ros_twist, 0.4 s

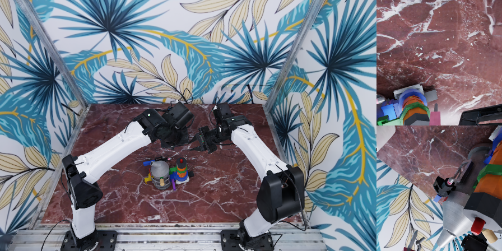R 308 -88 222, 5 75 -65, -78 -38 -50, 25. L 314 -44 250, 40 -24 -89, 3 -96 27, 7. Camera -109 -65 883, 62 -1 -78, 0 -100 1

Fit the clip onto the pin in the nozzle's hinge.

right_twist: {linear: {x: 0.000, y: -0.001, z: 0.000}, angular: {x: -0.01, y: 0.00, z: 0.00}}
right_gripper: {position: 0.026}
left_twist: {linear: {x: -0.007, y: 0.060, z: -0.095}, angular: {x: 0.33, y: 0.39, z: 0.22}}
left_gripper: {position: 0.000}
